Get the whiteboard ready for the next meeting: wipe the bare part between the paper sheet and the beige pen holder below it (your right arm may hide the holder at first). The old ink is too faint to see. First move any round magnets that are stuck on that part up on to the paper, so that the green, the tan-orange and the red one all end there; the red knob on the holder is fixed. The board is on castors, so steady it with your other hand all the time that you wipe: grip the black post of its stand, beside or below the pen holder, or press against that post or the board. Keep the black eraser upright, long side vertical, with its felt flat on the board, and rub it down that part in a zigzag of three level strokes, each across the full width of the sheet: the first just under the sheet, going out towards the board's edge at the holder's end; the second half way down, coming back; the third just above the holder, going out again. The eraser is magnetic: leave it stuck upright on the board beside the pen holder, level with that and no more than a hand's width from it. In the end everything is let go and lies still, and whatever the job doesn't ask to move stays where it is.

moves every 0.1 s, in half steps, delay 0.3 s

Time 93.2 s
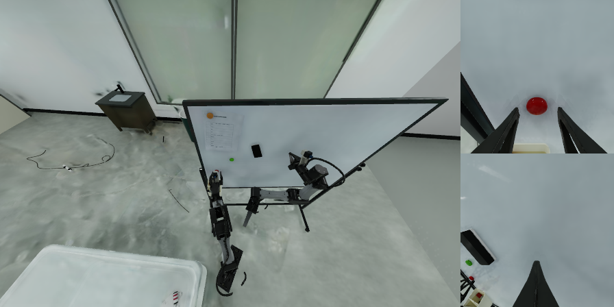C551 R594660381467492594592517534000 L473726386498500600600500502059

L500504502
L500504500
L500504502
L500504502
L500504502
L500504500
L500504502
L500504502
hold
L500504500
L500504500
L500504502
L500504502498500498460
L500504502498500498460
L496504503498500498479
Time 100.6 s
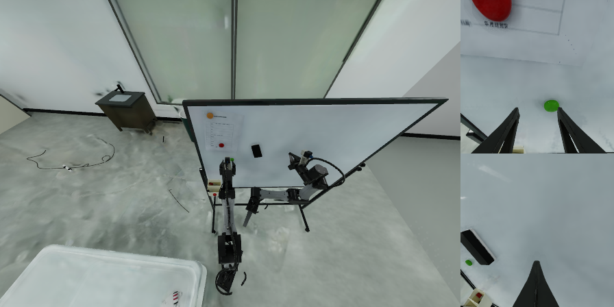C551 R594660381467492594592517534000 L496681381499508600600500501058

L510500488514498500500
L509502494512498500500
L509514496510498498500
L510520498
L503516506
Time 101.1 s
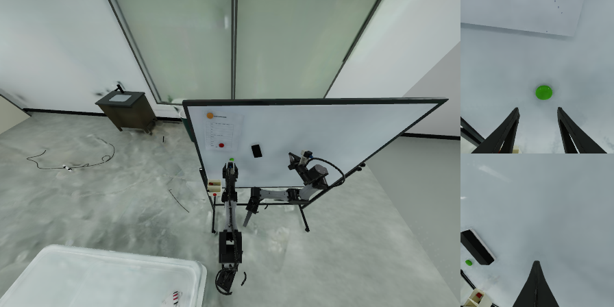C551 R594660381467492594592517534000 L500688379498504600600501502058

L500506510
L499498514
L499490516
L499480516
L501476516
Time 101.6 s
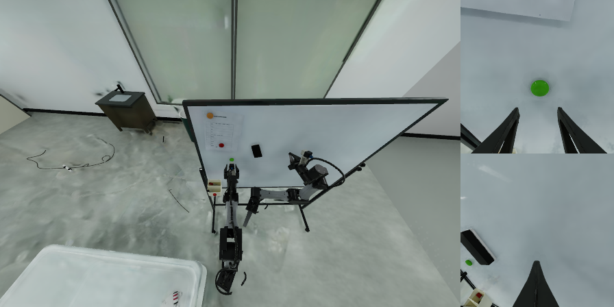C551 R594660381467492594592517534000 L501692381498503600600501502058

L500478512
L499482506
L500486502
L500484500
L500484500
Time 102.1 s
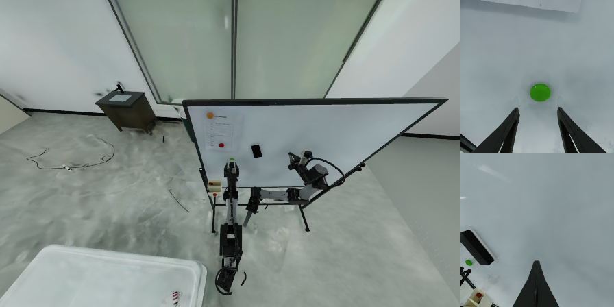C551 R594660381467492594592517534000 L501692384498502600600501502058

L500484500
L500486500
L500486500
L500488500
L500490500
L500490498
L500490498
L500492498
L500494498
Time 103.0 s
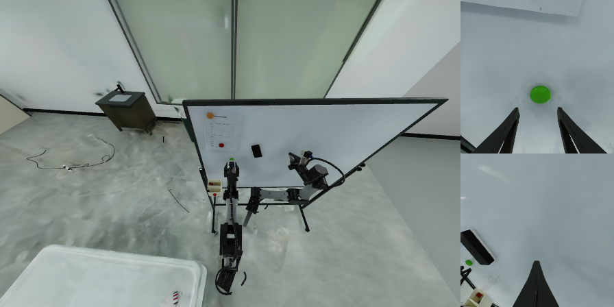C551 R594660381467492594592517534000 L501692384498502600600501502058

L500494498
L500492498
L500494498
L500494498
L500494498
L500494498
L500492498
L500494498
L503484504500500500496
L508476509
L507476515
L505492517
L500514520494500499500
L498524521492500499500
L499522514492500499500
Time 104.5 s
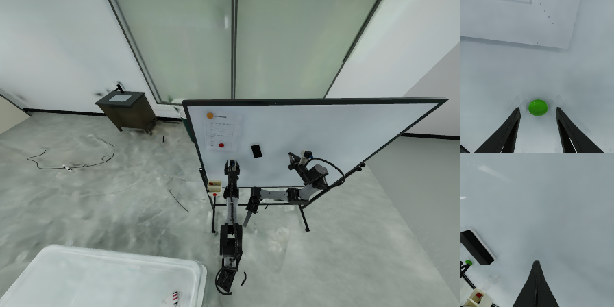C551 R594660381467492594592517534000 L502685385498497600600500502055

L497516507494500501500
L498510502
L498510500
L498510500
L498510500
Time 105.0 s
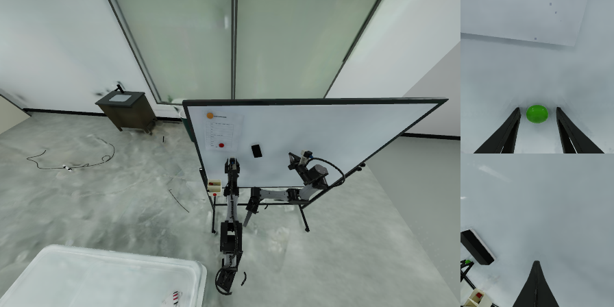C551 R594660381467492594592517534000 L502686388498499600600500502055

L498510500
L498510500
L498510500
L498508500
L498506500
L498504500
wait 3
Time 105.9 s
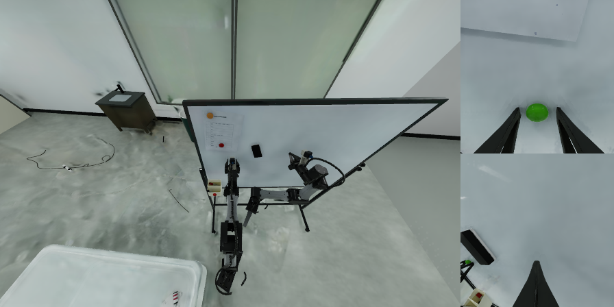C551 R594660381467492594592517534000 L502687388498500600600500502055

hold
L500500502500500500464
L500500502500500500464
L500500502500500500480
L500500502500500500489
L500500502500500500489
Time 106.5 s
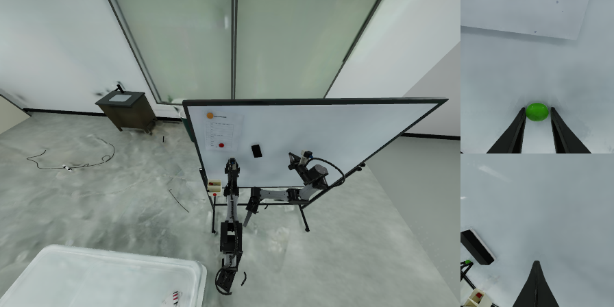C551 R594660381467492594592517534000 L502687388498501600600500502034

L500500502500500500489
L500498478
L500494453
L498460445
L498410443
L497356458508500499490
L497334470508500499490
L494336479
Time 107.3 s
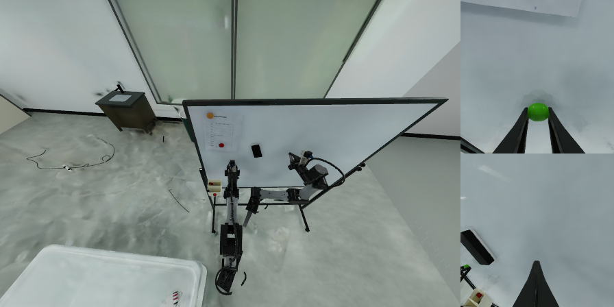C551 R594660381467492594592517534000 L502690384498505600600500502030

L496358480
L496398499494500499490
L496430521490500500490
L497490539486500500490
L496534543480500500490
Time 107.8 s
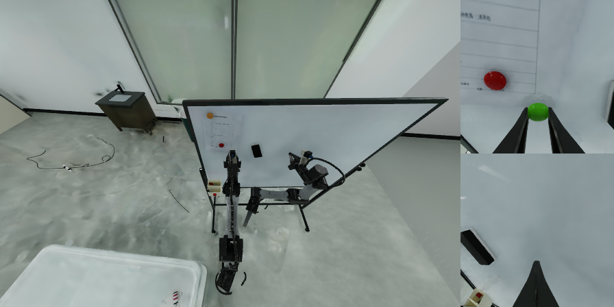C551 R594660381467492594592517534000 L502655381498495600600500502030

L496550535482500499490
L494528525488500500490
L495502515
L494490509
L495492505
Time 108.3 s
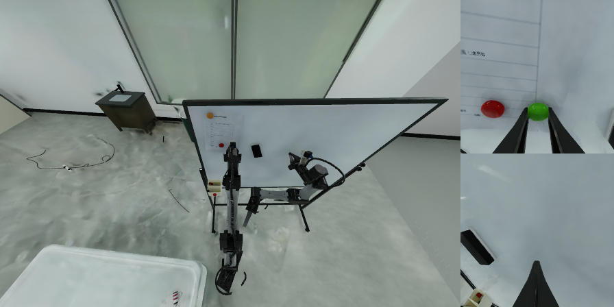C551 R594660381467492594592517534000 L502651387498501600600500502030

L494492501
L494492501
L494492501
L494492501
L494492501
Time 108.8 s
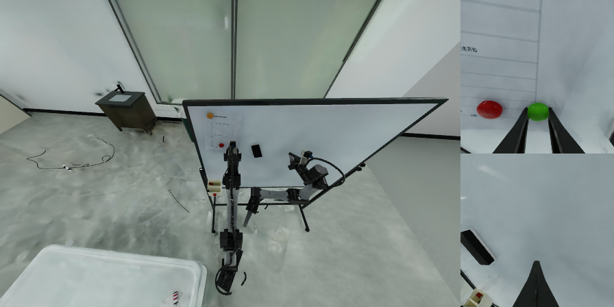C551 R594660381467492594592517534000 L502651388498503600600500502030

L494494501
L496494501
L496494501
L494494501
L496494501
L496494501
L494494501
L496494501
L496494501
L496494499506500499514
L496494499506500499513
L494494499506500499510
L490494500
L491496473504498499508
L490496445504496499508
L503498424499496496540
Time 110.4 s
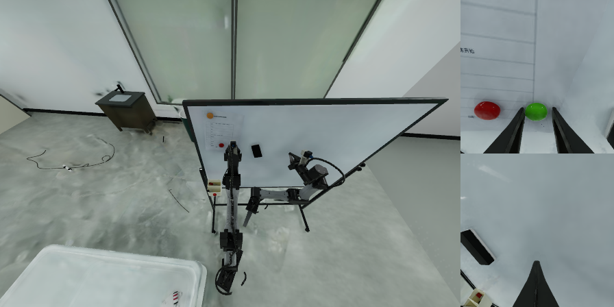C551 R594660381467492594592517534000 L503651388500503600600500500042

L521476411501498494538
L547464424500500486521
L569480445490502479500
L583508467479502475500
L581526477473500474500
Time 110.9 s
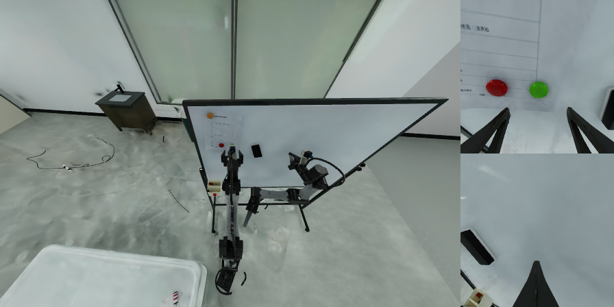C551 R594660381467492594592517534000 L502655381498506600600500502086

R500500512 L576528480471498475500
R500500522 L574538483469498473500
R499500531 L574542485467498473500
R502500534 L572544485467498475500
R508500523 L546536486474496482500
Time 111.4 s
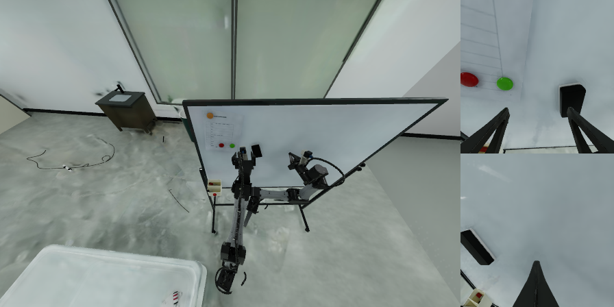C551 R593660381466492594592517535000 L521651374505512599599485497088

R512500520 L540534487477496484500
R515502518 L534530488477496486500
R511504518 L539522491481496487500
R511504516 L535520490484498489500
R511504514 L524524496486498492500
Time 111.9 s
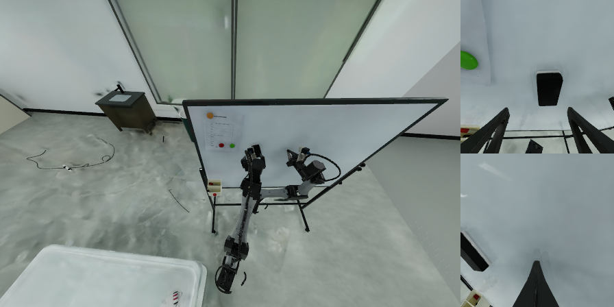C551 R592660387465493593592516536000 L534656372509525596596472498088

R512502512 L511522504489496496500
R510502512 L506518509491496497500
R510504512 L508516511494496499500
R508504513 L508514511494498499500
R509502515 L508512509494498499500
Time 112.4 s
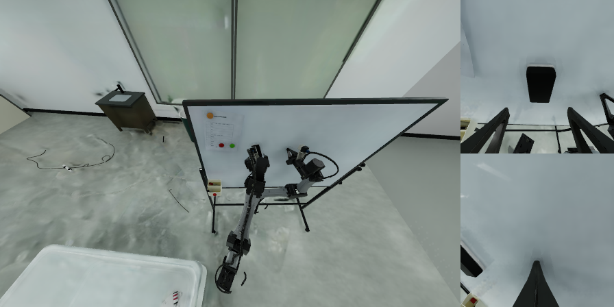C551 R592660389466493594592516535000 L539658373511530595594466500088

R509502517 L507510507
R509504517 L504508501
R509504517 L504508497
R509502517 L503506495
R509502517 L501504494
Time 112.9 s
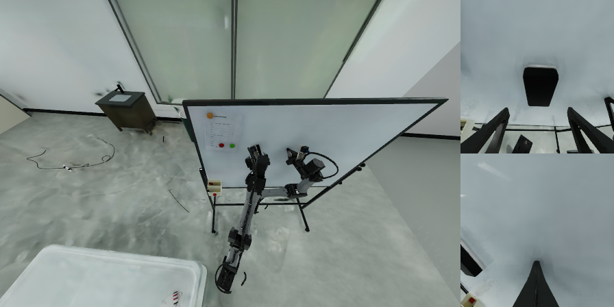C551 R592660389466492594593515535000 L540660376510531594594465501088

R509504517 L501504494
R509504517 L501504494
R509504517 L503504493
R509502517 L503504495
R509502517 L501504496
R509504517 L501504496
R509504517 L503506495
R509504517 L503506495
R509502517 L503506495
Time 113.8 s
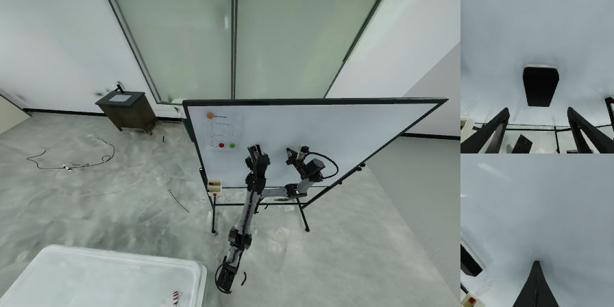C551 R592660389466492594592515535000 L541660377510532594594465502088

R509502517 L506510509496498503500
R509504517 L508514521497498505500
R509504517 L509518529497498507500
R509504517 L507524525495498509500
R509504517 L505520517495498509500
R509502517 L502512512495498507500
R509504517 L500506510497498505500
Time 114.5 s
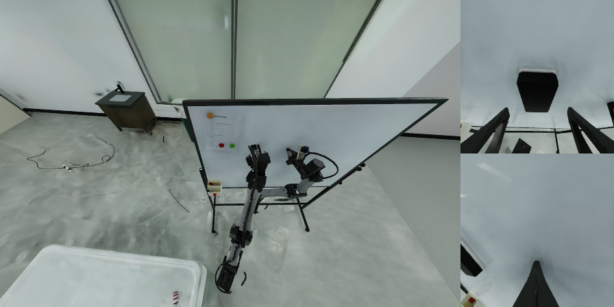C551 R592660389466492594592515535000 L542661381510531594594465501088

R509504517 L500508510
R509504517 L500516510495500505500
R509502517 L501518508495500505500
R509504517 L499516504495500505500
R509504517 L498512500495500505500
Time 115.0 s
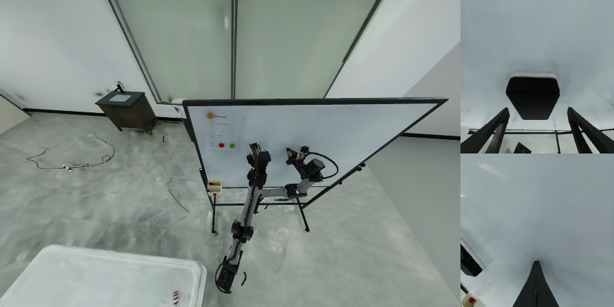C551 R592660389466492594592515535000 L543662384510531594594466501088

R509502517 L498506498497500505460
R509504517 L498506498497500505460
R509504517 L498508498497500505466
R509504517 L500506498497500505484
R509504517 L500506498497500505484
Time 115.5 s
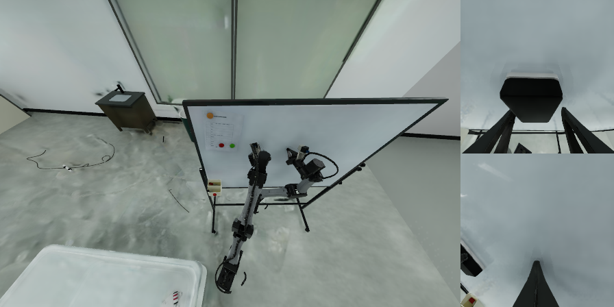C551 R592660389466492594592515535000 L544663385510532594594467501070

R509504517 L500506498496500503484
R509502517 L500506498
R509504517 L502506498
R509504517 L500506498
R509504517 L500506498
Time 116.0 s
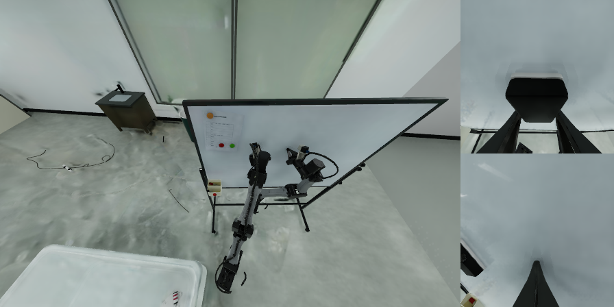C551 R592660389466492594592515535000 L543663385509532594594467502052

R509504517 L500506498
R509504517 L500506498
R509502517 L500506498
R509504517 L500506498
R509504517 L500506498
R509504517 L500506498
R509504517 L502506498
R509504517 L502506498
R509504517 L502506498
